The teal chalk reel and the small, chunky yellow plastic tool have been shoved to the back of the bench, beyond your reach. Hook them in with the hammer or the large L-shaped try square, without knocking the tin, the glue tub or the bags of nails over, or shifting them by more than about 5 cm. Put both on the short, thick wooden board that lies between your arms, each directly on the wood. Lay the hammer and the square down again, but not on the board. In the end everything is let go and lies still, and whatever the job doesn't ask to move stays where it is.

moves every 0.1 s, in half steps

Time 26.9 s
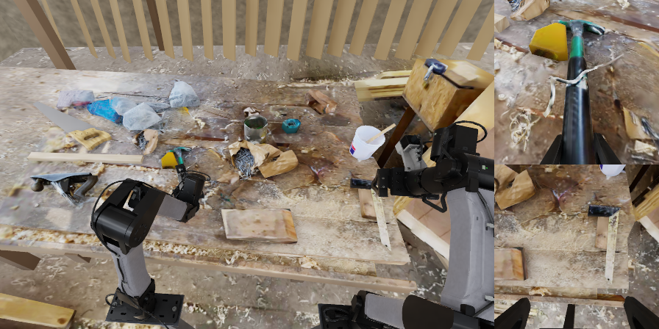C551 R600632341502586550600500495092 L445705388473554580594495535030

L500542482486532512490
L501542480485526510490
L499542477485516510490
L498542476485510510490
L493542474484506509490
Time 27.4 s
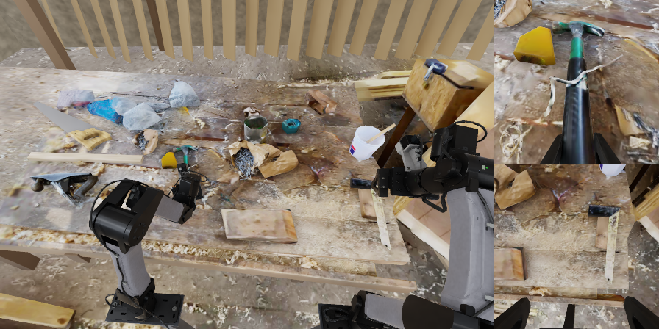C551 R600632341502586550600500495092 L446704389482553583597496524030

L491544471484504509490
L488544471484502509490
L489544472485500507490
L489542475484500506490
L490540477484500506490
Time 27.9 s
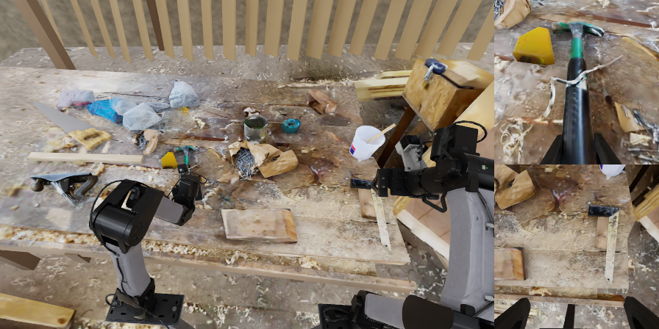C551 R600632341502586550600500495092 L446705389483552583597497522030

L490538477484498506490
L492538478485498505490
L492536478485498505490
L490536479485498505490
L491534481485498505490
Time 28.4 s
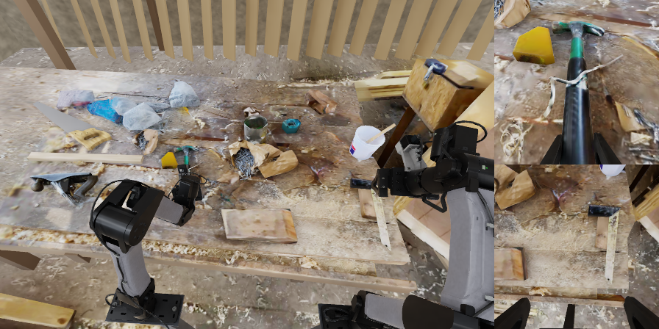C551 R600632341502586550600500495092 L446705388483552583598497522030

L491532481485498505490
L491530481487498503490
L493526482487498503490
L493520485490498504490
L495514488491498502490
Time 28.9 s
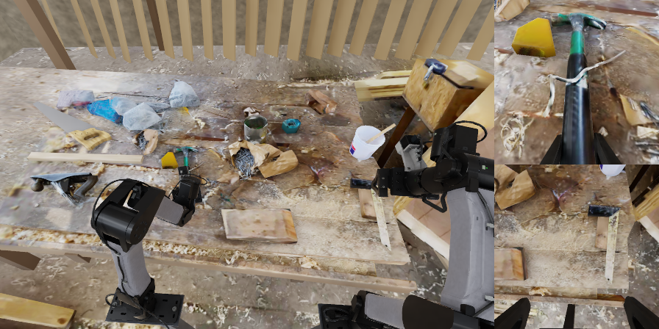C551 R600632341502586550600500495092 L445708387482555581598499522030

L496510493
L498506494
L497504497
L497502497
hold
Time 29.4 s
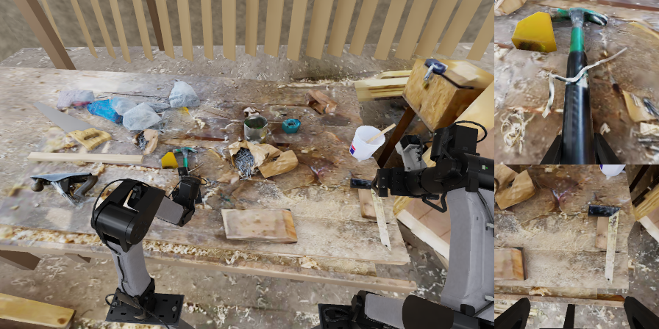C551 R600632341502586550600500495092 L445709386482557580597499523030

hold
hold
hold
L498496501
L500496503
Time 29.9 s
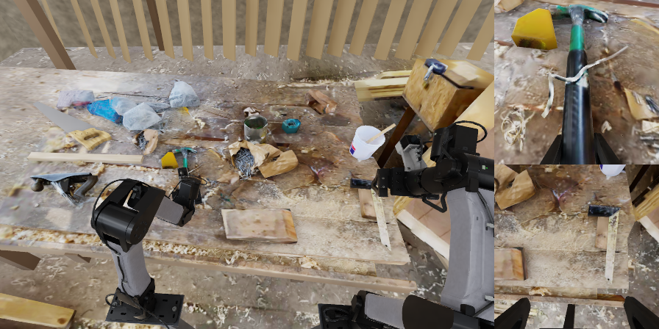C551 R600632341502586550600500495092 L445709386482558580597499523030

L500496503
L500494503
L500494503504500502521
L500494503504500502521
L501494504504500502519
L509484516509504495500
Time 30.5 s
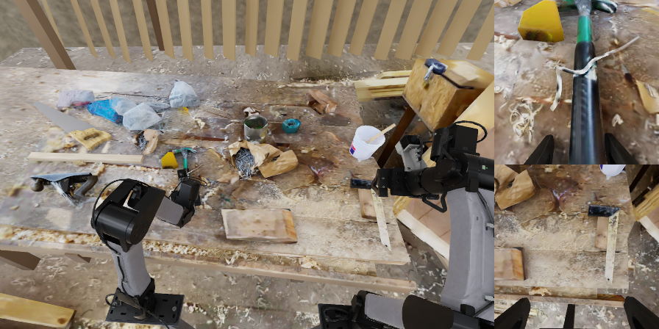C551 R600632341502586550600500495092 L443711384478560577597504525050

L512484516509504495500
L512484516509504495500
L504452526508504493500
L496418538508504493500
L480408557498502489509
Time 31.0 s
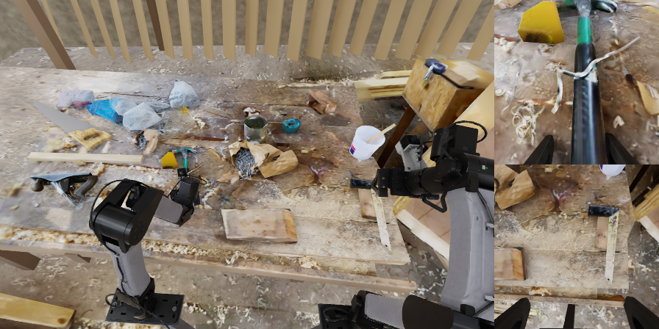C551 R600632341502586550600500495092 L442709385478561576597505524052

L469400574491498481509
L466418571486498481500
L466454558473498478504
L467482550462500475500
L475498538465500478500
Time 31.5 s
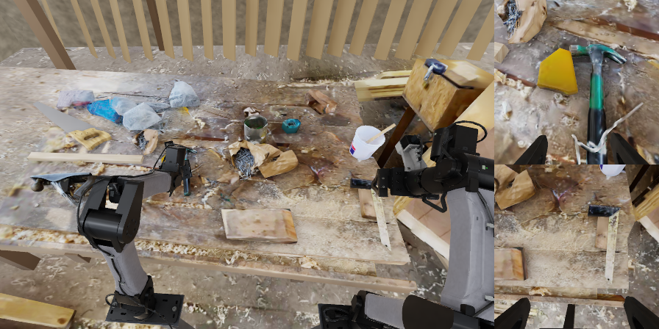C551 R600632341502586550600500495092 L433695402480568570595498530062

L472514535461500476505
L471522533454500474505
L479512534462498475500
L473504533465496475505
L479506521463498476505
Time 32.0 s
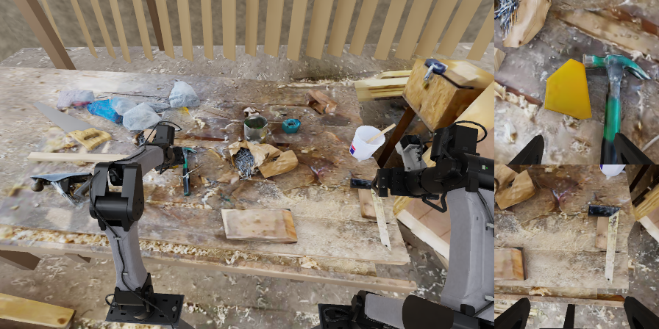C551 R600632341502586550600500495092 L426696411484582555594496533069

L480504525465498475500
L485506510472496479500
L489508499473498481500
L495506497474498483500
L495502507480498483500
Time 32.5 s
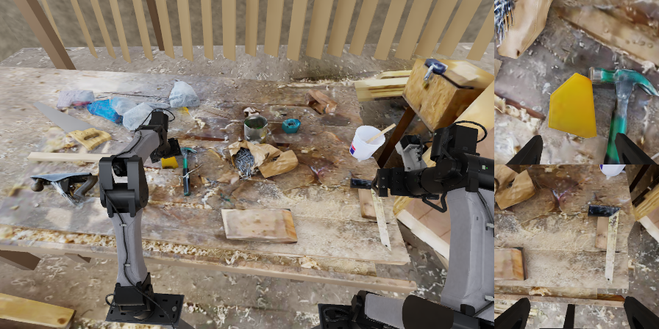C551 R600632341502586550600500495092 L421697418490590542593493536072

L493500504481498484500
L493500498484498485500
L496500498484498485500
L496502498485498486500
L496500501485498486500
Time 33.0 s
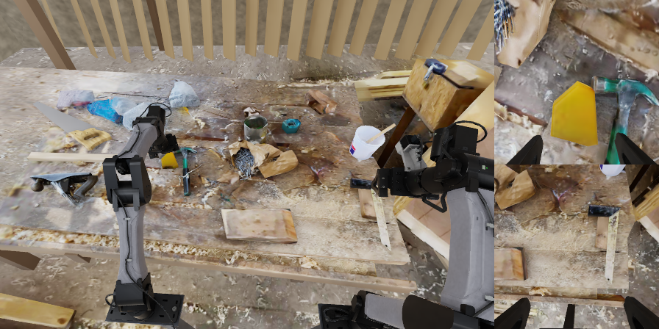C551 R600632341502586550600500495092 L419697422493593536592492538072

L498502494487498488500
L500502487490498488500
L503502482491498489500
L504500489494498490500
L505498493496498490500
